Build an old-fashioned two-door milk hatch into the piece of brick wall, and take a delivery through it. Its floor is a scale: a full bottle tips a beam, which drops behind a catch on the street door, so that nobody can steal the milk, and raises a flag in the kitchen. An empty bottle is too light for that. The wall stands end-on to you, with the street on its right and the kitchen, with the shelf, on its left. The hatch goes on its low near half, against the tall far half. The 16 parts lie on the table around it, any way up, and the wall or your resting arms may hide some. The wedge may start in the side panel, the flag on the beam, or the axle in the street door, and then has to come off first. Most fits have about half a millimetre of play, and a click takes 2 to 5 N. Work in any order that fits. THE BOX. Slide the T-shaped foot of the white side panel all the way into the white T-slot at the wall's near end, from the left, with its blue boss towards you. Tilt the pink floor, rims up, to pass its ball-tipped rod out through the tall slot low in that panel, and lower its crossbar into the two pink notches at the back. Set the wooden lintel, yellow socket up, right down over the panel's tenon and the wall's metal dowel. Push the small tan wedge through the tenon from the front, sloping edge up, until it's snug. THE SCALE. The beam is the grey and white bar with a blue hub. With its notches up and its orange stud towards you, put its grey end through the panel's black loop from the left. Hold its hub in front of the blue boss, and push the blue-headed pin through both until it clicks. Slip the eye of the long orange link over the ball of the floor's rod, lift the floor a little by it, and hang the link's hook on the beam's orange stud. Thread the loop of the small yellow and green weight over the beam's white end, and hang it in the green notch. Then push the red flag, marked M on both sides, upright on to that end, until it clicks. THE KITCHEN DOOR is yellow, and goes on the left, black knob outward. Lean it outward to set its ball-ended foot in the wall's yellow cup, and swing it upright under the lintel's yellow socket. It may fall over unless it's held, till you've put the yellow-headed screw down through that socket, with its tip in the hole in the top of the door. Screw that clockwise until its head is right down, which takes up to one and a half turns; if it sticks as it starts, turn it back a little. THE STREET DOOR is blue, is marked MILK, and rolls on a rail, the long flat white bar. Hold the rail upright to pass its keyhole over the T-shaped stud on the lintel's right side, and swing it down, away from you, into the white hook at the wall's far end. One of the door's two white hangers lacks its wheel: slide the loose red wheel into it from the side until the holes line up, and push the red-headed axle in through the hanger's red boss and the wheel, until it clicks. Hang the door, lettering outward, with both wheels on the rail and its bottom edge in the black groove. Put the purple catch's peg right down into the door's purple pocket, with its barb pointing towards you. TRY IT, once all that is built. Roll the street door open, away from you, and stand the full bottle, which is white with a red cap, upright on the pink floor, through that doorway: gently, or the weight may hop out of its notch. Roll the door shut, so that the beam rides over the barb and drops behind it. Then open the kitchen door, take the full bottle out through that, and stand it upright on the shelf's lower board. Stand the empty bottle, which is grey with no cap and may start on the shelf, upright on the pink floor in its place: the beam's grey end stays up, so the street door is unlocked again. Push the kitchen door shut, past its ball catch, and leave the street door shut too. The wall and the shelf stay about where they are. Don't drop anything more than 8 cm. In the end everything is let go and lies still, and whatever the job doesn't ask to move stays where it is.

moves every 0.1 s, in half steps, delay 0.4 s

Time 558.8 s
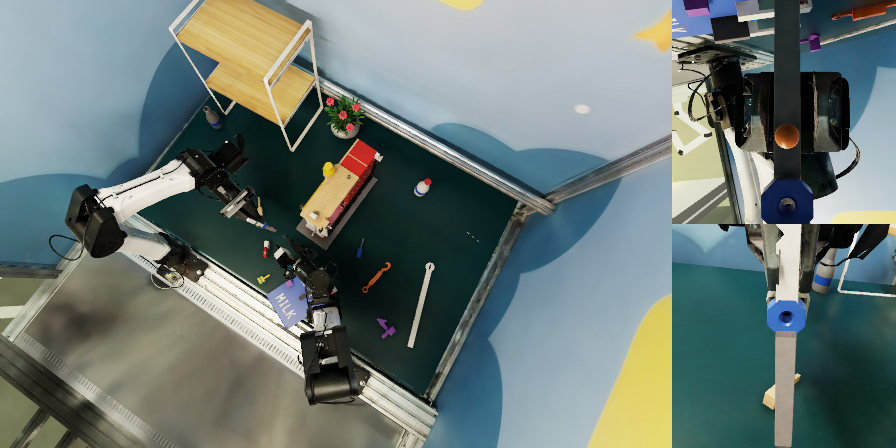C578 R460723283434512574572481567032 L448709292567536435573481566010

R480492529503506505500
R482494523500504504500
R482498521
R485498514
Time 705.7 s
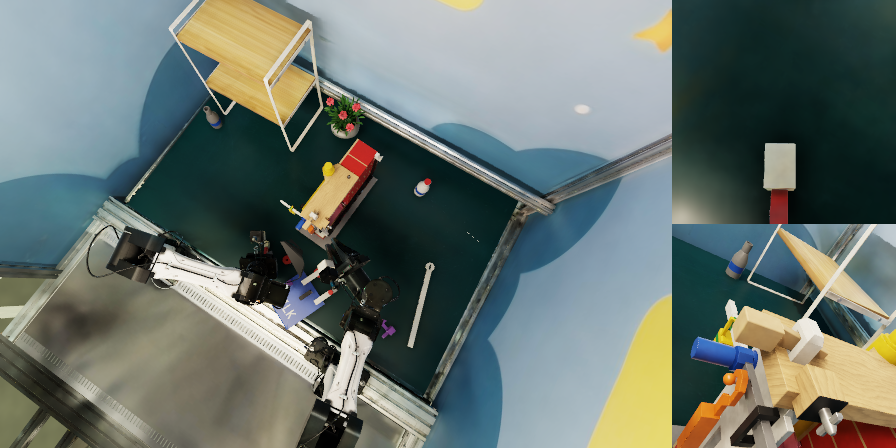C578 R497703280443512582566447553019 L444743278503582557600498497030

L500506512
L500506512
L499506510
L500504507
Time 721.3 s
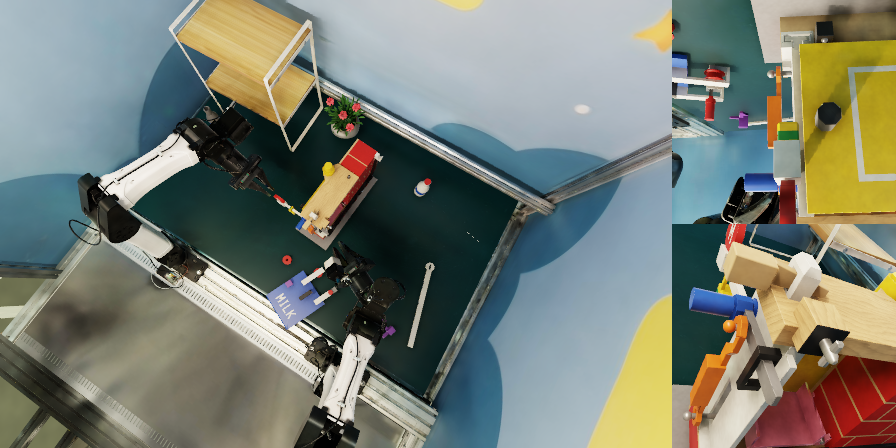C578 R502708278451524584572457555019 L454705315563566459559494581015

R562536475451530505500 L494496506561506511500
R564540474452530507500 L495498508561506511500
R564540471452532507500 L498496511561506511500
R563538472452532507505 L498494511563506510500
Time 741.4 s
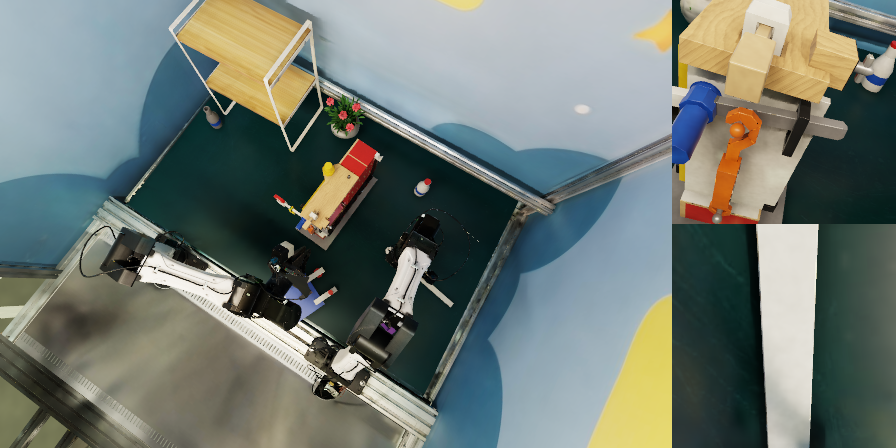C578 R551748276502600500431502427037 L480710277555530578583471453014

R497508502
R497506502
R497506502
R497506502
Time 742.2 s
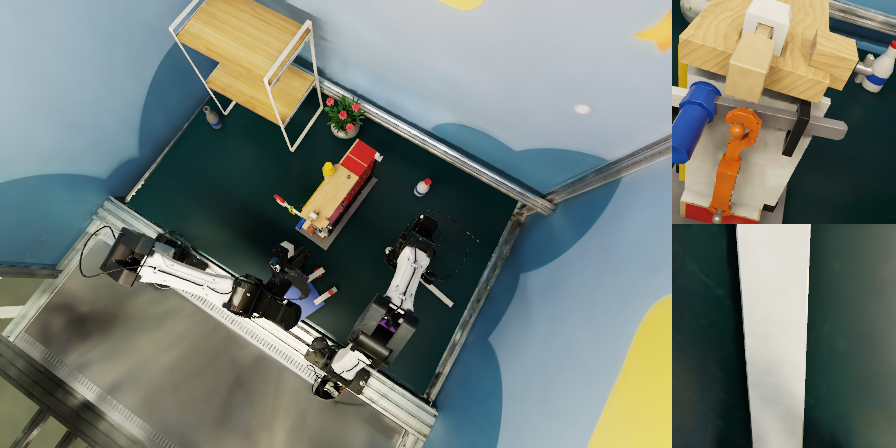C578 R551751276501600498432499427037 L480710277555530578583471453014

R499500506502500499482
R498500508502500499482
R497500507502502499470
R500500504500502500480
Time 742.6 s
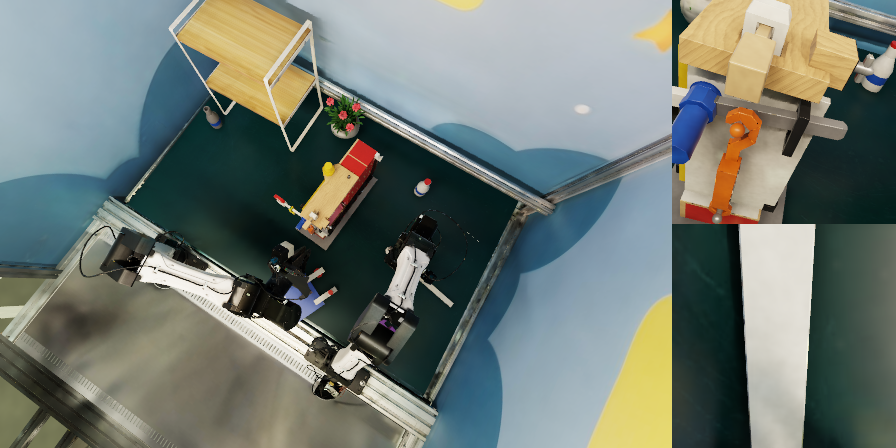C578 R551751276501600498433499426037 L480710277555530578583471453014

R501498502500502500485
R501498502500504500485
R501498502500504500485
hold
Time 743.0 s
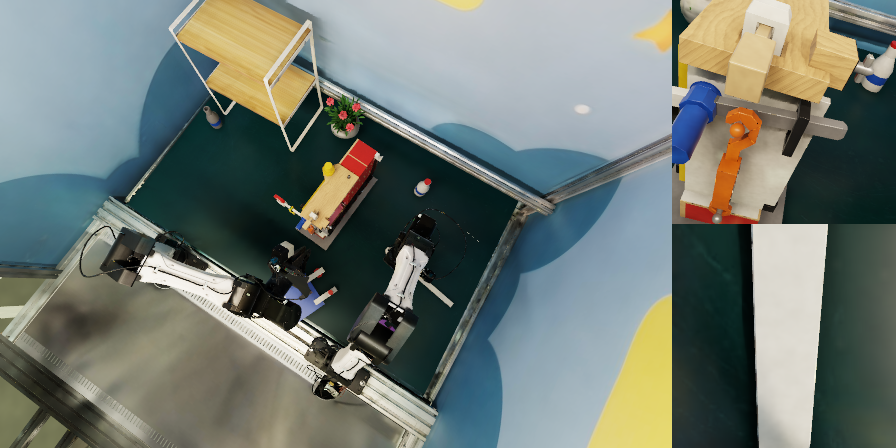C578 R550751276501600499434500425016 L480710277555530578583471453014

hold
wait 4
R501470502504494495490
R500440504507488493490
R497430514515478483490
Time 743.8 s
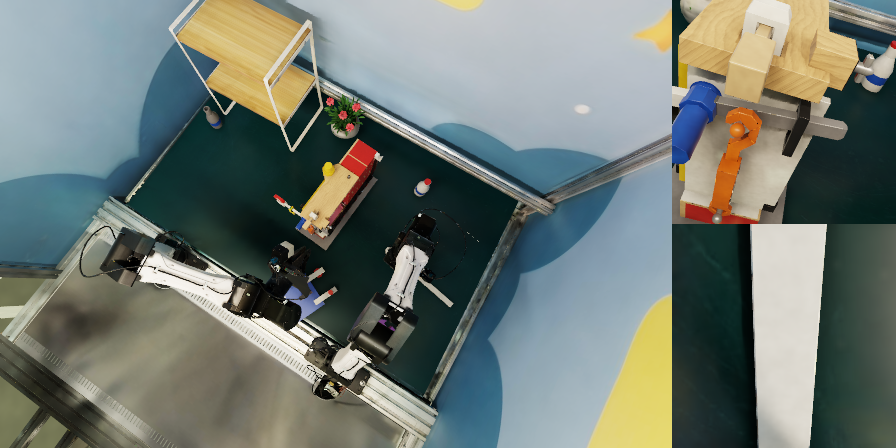C578 R550751276501600498433500426016 L480710277555530578583471453014

R498420523526468474490
R491422523533462467490
R487436517534458464490
R486448516533456462490
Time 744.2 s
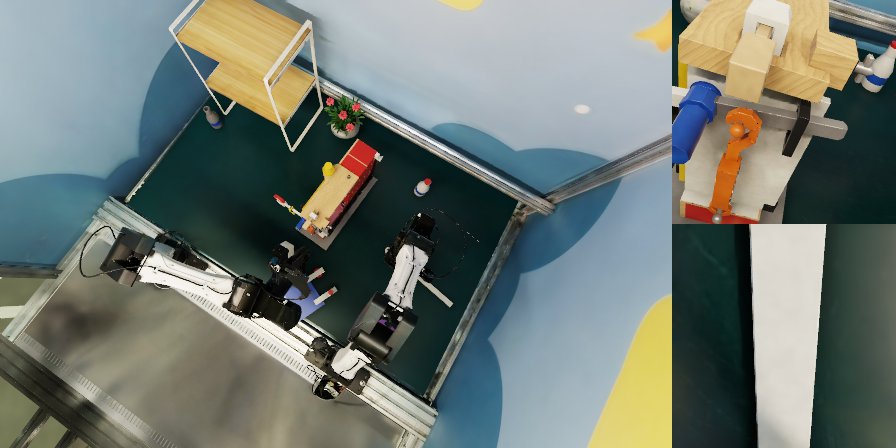C578 R550750277501600498434500425015 L480710277555530578583471453014

R488450519535456461490
R492446524536454460490
R491440527538456459490
R492438529540456458490
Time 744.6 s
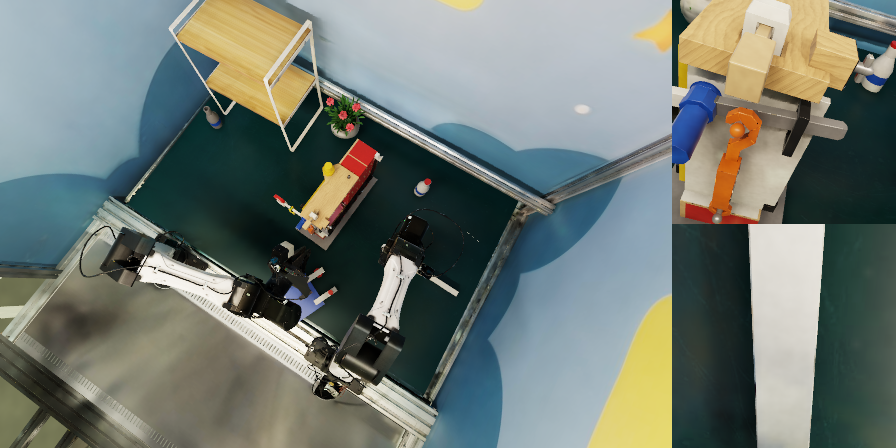C578 R545741278511599512448516416015 L480710277555530578583471453014

R490438530541456460490
R490438530541456460490
R489436531541456460490
R485436533541456460490
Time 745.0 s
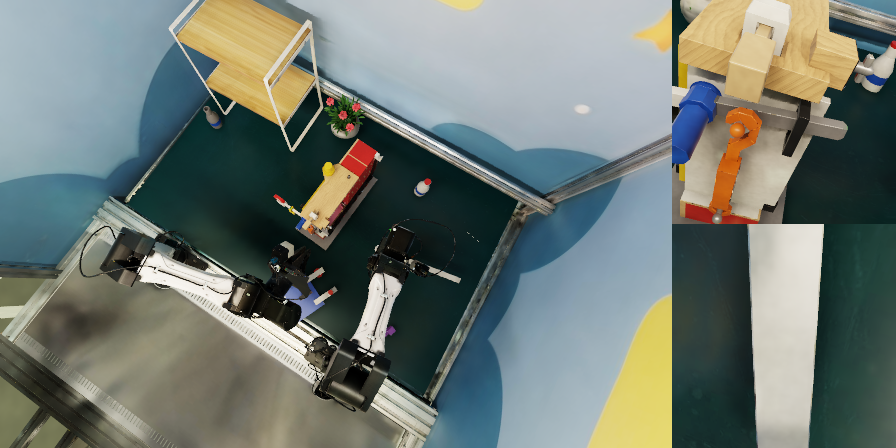C578 R540737279520594528469533411015 L480710277555530578583471453014

R483434532543456459490
R481432533544454460490
R478430533544454460490
R476426534546452461490
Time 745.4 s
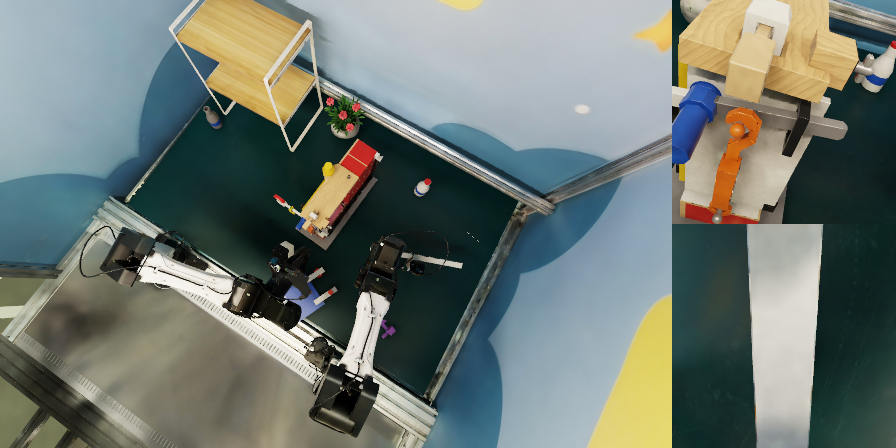C578 R536733279525586545491548413015 L480710277555530578583471453014

R472424534548452460490
R471422533548452460490
R468420532548452460490
R470416531550452459490
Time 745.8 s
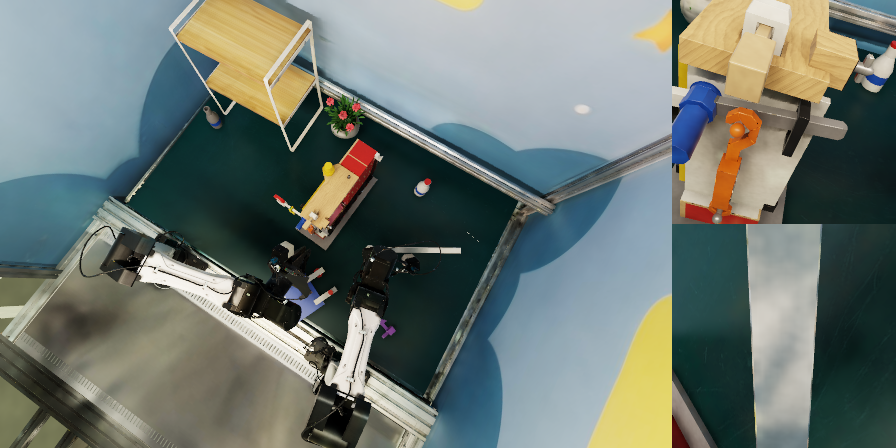C578 R532729280526576560514558420015 L480710277555530578583471453014

R471416528550452459490
R468414525551452458490
R467412523551452458490
R466412521553452457490
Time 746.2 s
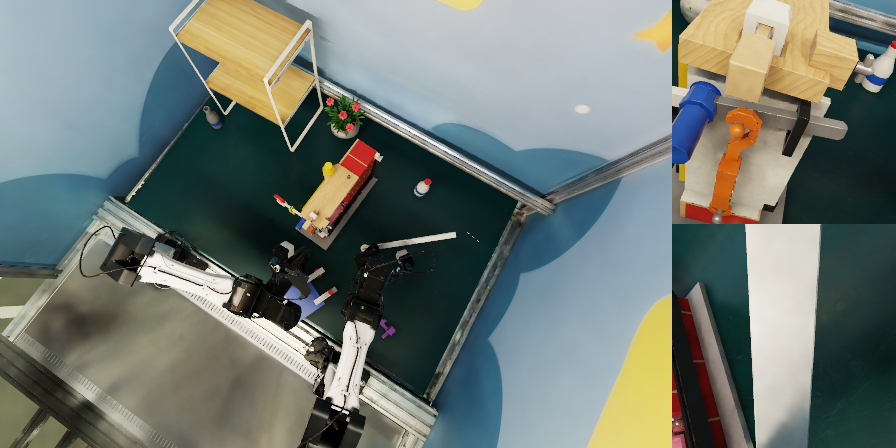C578 R528726281521564574537565434016 L480710277555530578583471453014

R467410519553452457490
R467410516555452456490
R464408514555452456490
R461408510554452454490
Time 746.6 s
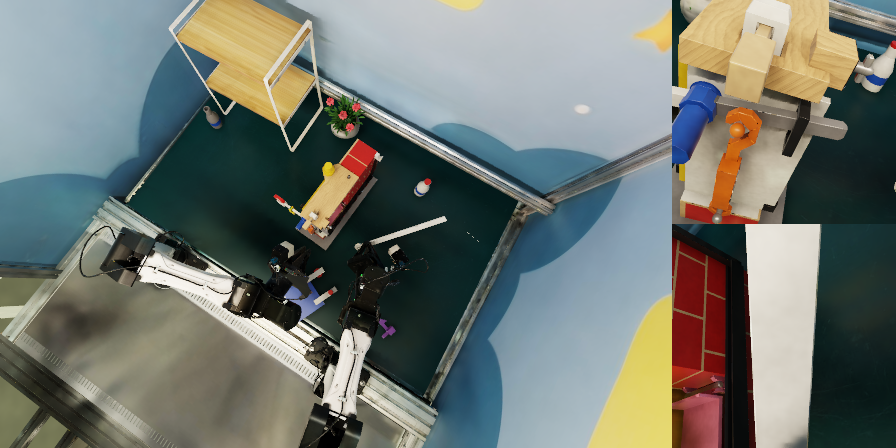C578 R523722283511551585556568452016 L480710277555530578583471453014

R460412509554452454490
R460420504552454455490
R461428501550454456490
R458430498550454456490
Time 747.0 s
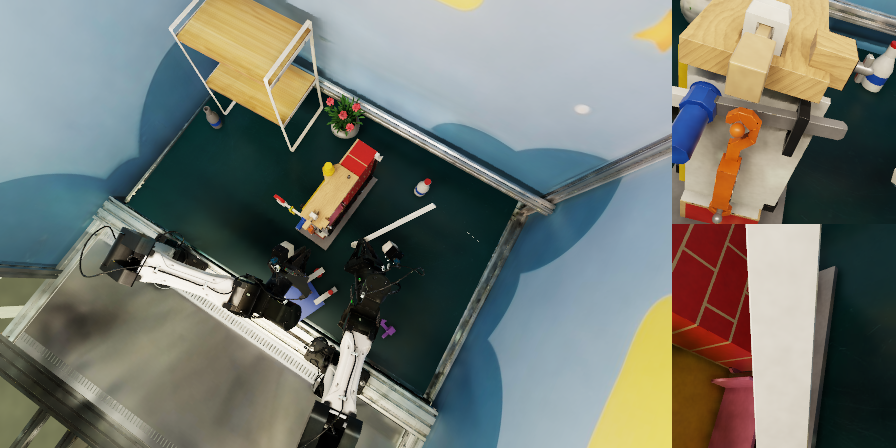C578 R518717284499537593572565475016 L480710277555530578583471453014

R458428498552454455490
R456428495552454455490
R457430492552452455490
R459430491552454455490
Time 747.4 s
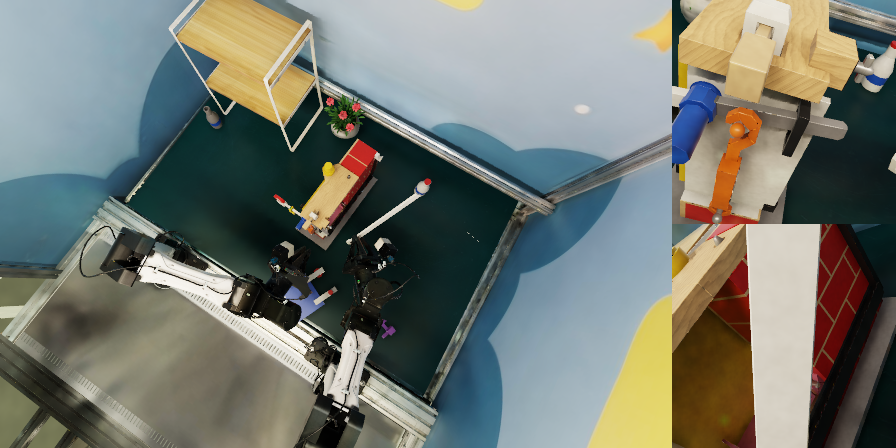C578 R514712286484523596582557500016 L480710277555530578583471453014

R459428491552454455490
R460422492554454454490
R461420494557454455490
R462426493553456457490
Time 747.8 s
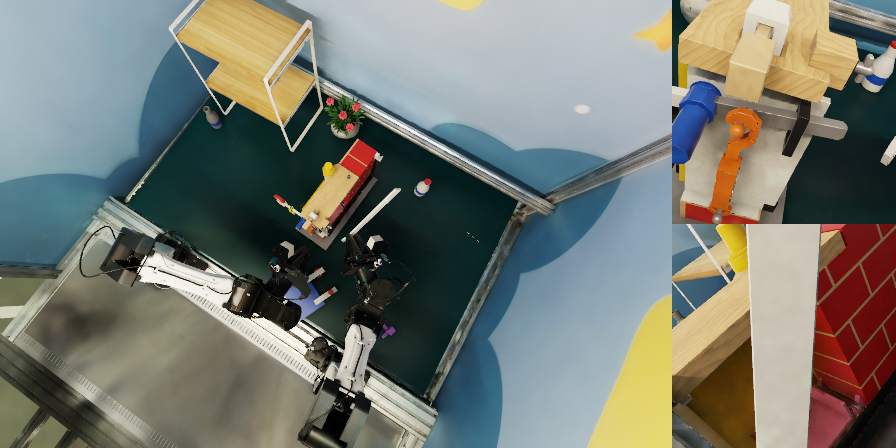C578 R509709286467513593586546524016 L480710277555530578583471453014

R461434491550458459490
R467438493546462461490
R471442495546466464490
R479454492537474472490
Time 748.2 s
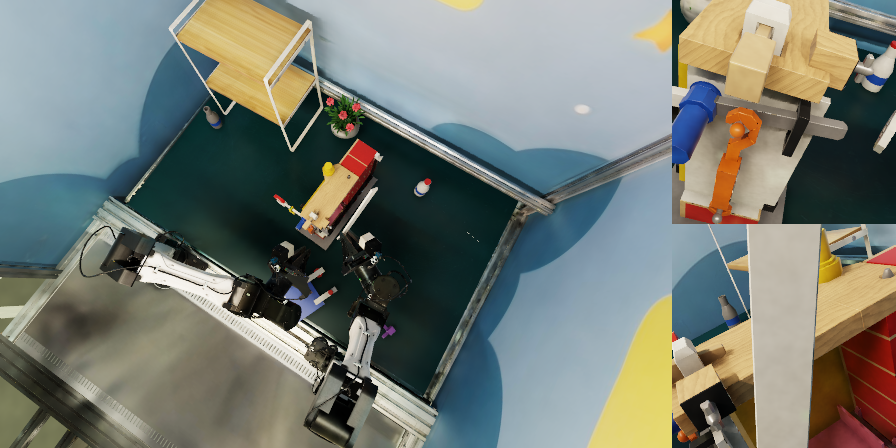C578 R505704287450505586583530546016 L480710277555530578583471453014

R485462488529484479490
R489468486524490482490
R491470486523494483490
R492470488521494484490
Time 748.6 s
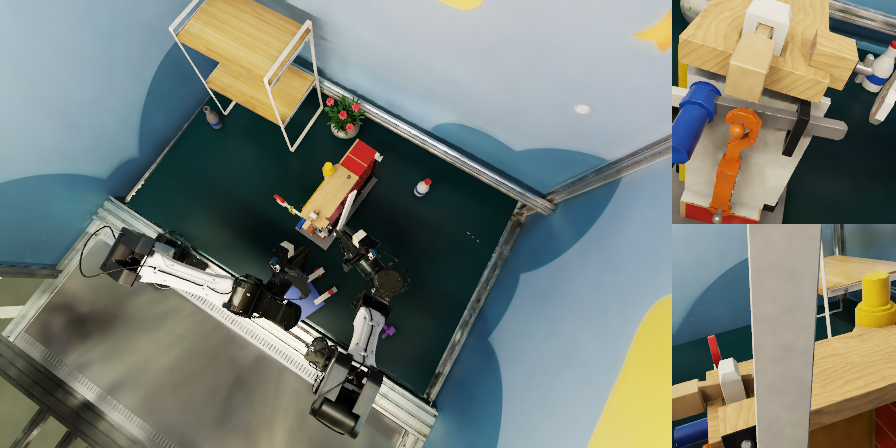C578 R502699288437500578577514562016 L480710277555530578583471453014

R494470490520494487490
R496472490519496488490
R497474492515498490490
R498482494510500494490
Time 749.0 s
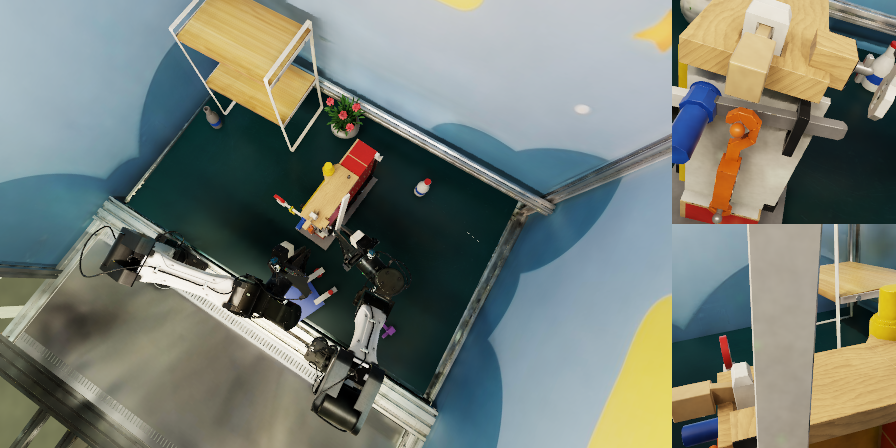C578 R501699288434499575575510566016 L480710277555530578583471453014

R499490498
hold
R502504503
R502506503
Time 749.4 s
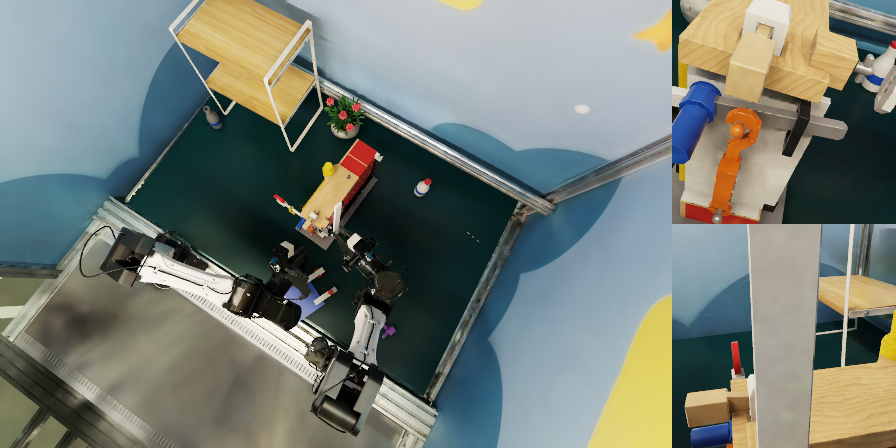C578 R500696287432498573573502568016 L480710277555530578583471453014

R502506503
R502506503
R504506502
R504504502
R502506503
R501506502
R501504502
R503504501
R501504502
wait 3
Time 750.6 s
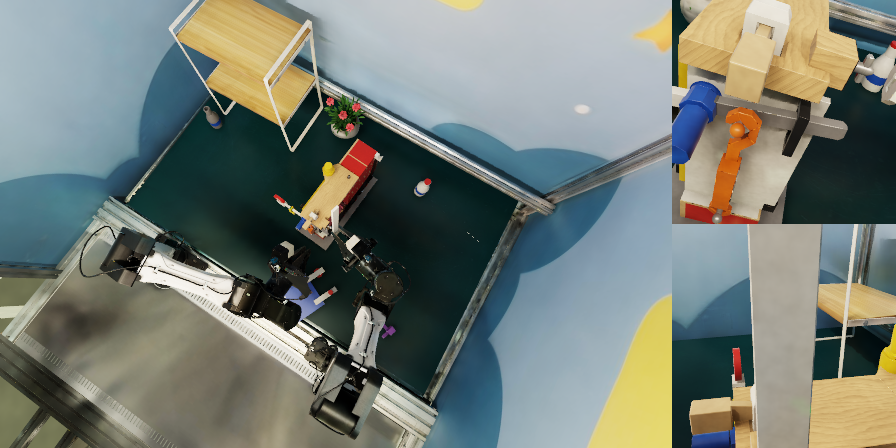C578 R499695287432497573573498568016 L480710277555530578583471453014

hold
R499502498498490501490
R495502496498480501490
R489500498498474501490
R485492498502472499490
R485490498502472496490
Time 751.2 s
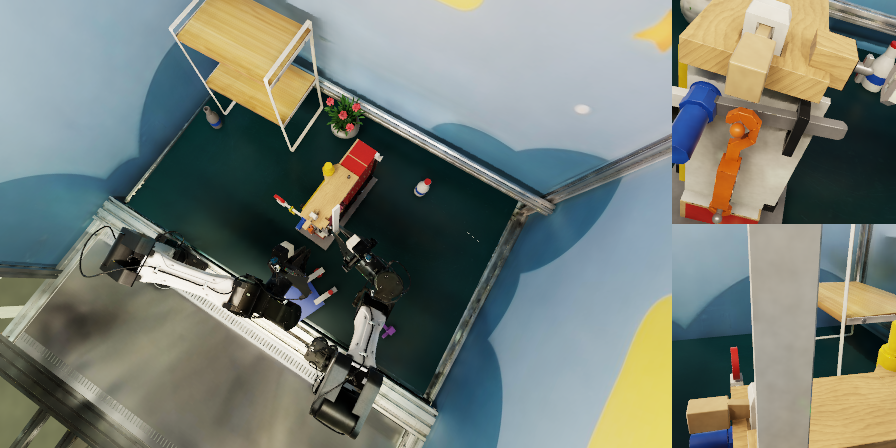C578 R500695287432497573573499568016 L480710277555530578583471453014

R486490500504474495490
R488494496503480498490
R489496493502486499490
R491496489502490499490
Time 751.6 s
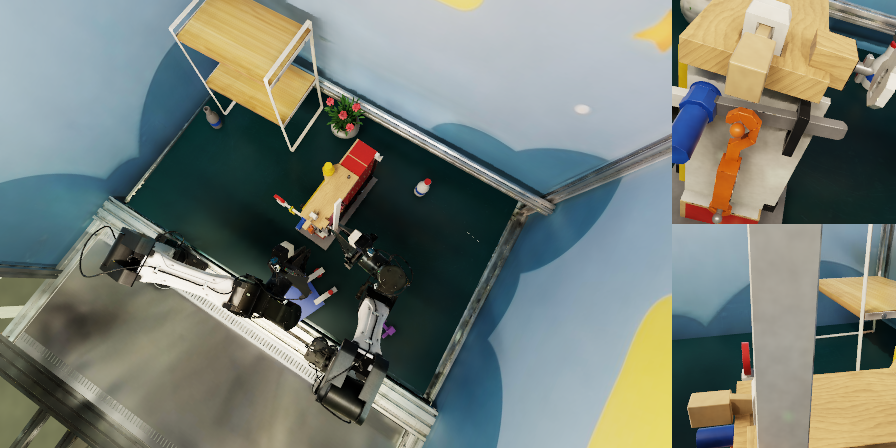C578 R499696288426497567567503574016 L480710277555530578583471453014

R492492491503492498490
R495494492503494498490
R494496494503494498490
R497498495
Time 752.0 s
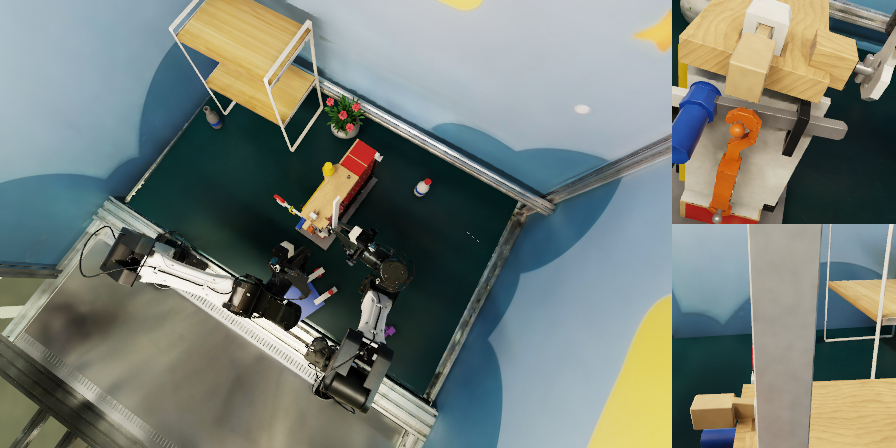C578 R499696289421497562562502579016 L480710277555530578583471453014

hold
hold
hold
hold
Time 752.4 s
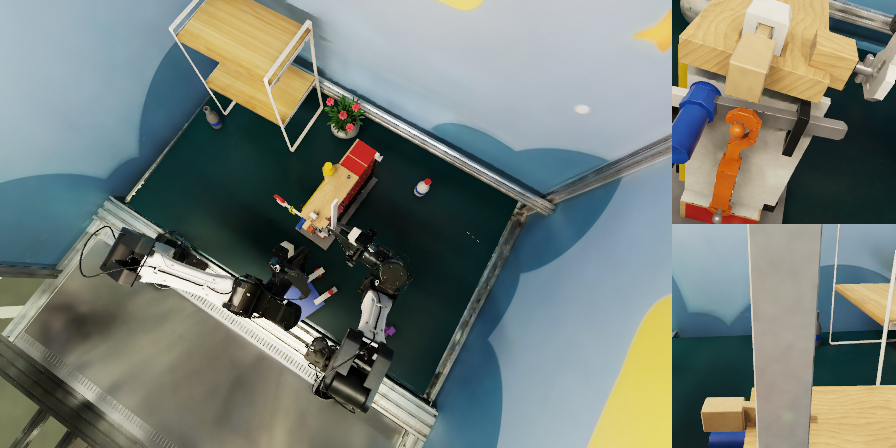C578 R498695288420497560560501580016 L480710277555530578583471453014

hold
hold
R499500506497502499490
R495500510497504499490
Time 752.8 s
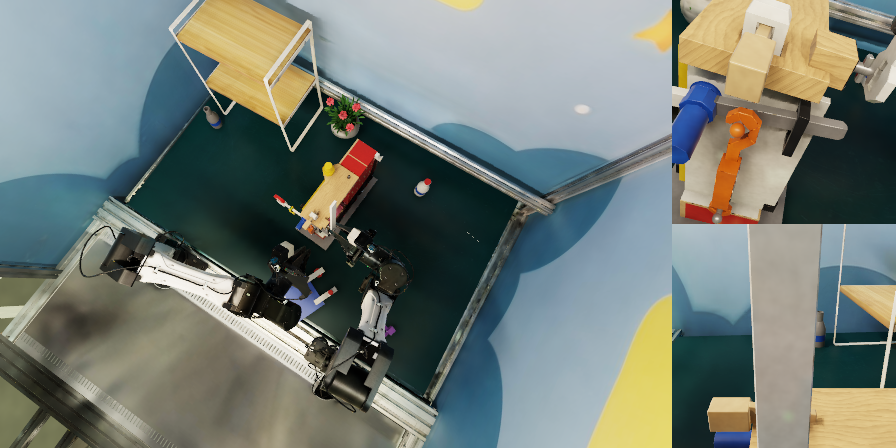C578 R498695288419497559559500581016 L480710277555530578583471453014

R493500511
R489496509
R488490508505504497490
R486488509506504498490
R485488510506502498490
R500500500500500500490
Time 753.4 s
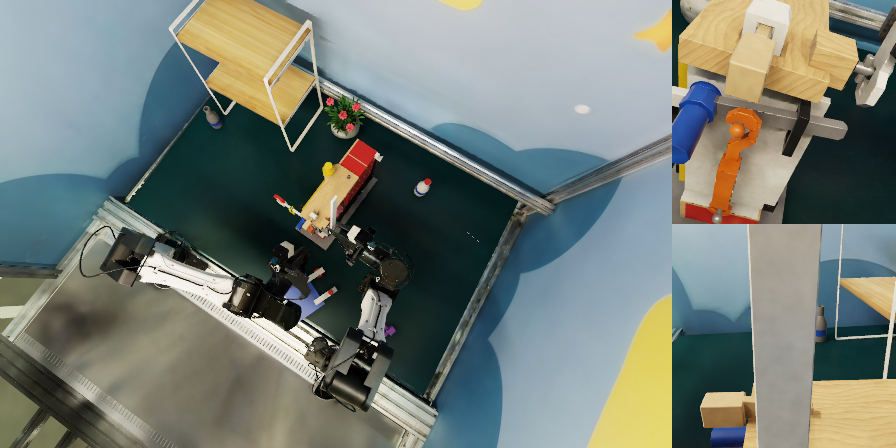C578 R498697289419498559559503581016 L480710277555530578583471453014

hold
hold
hold
R504498500502504499490
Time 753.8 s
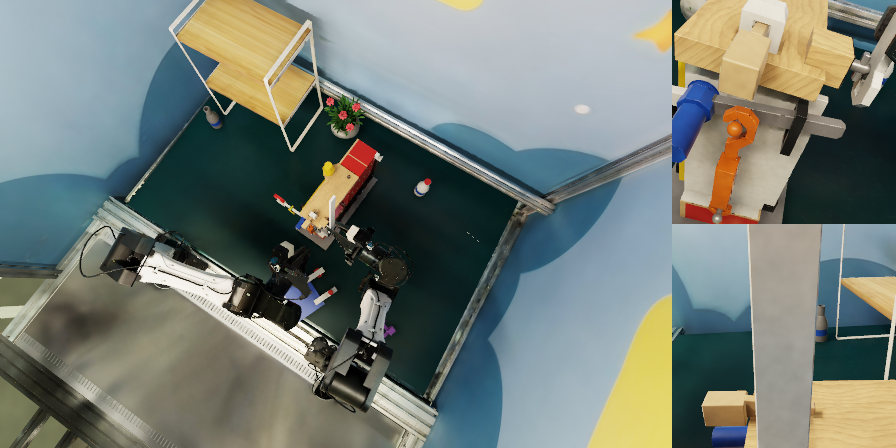C578 R497697289419498559559503581016 L480710277555530578583471453014

R509496499502506499490
R506492498504510500490
R501490497504510500490
R497488495506512498490
R498486494506514498490
R498488494506512498490
R500494496504510500490
R500502496502506499490
R498502494
R497500495
R498500497
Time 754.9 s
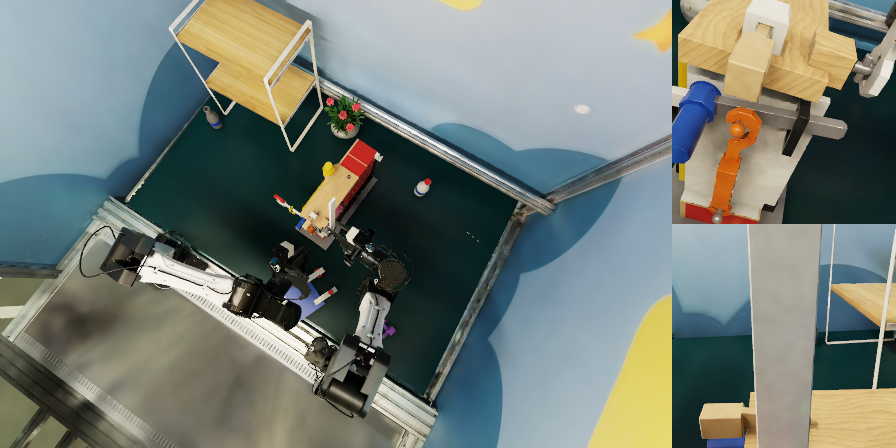C578 R497695289421497562562501579016 L480710277555530578583471453014

hold
hold
hold
hold
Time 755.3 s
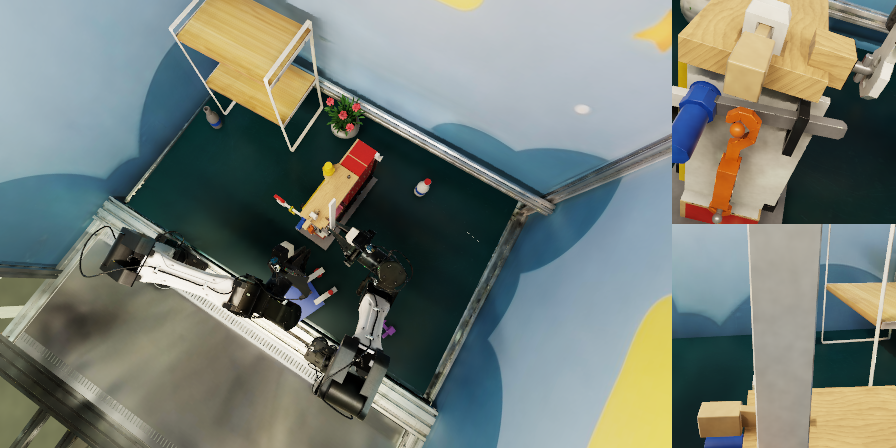C578 R497695289422497563563501578016 L480710277555530578583471453014

hold
hold
hold
R497500502
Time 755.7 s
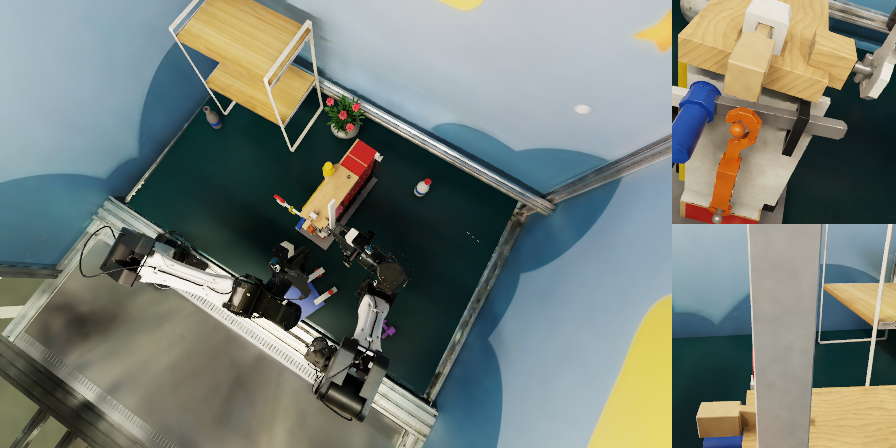C578 R497695289423497564564500577016 L480710277555530578583471453014

R495500503
R495500503
R498500504
R496498505
R495498503
R493498504
R496500505
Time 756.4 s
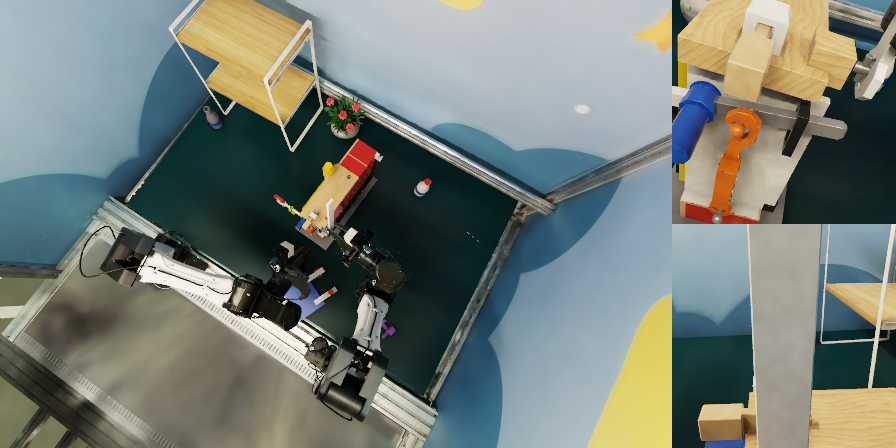C578 R497695289423497563563500577016 L480710277555530578583471453014

R498500504
R498500504
R498500504
R498500504
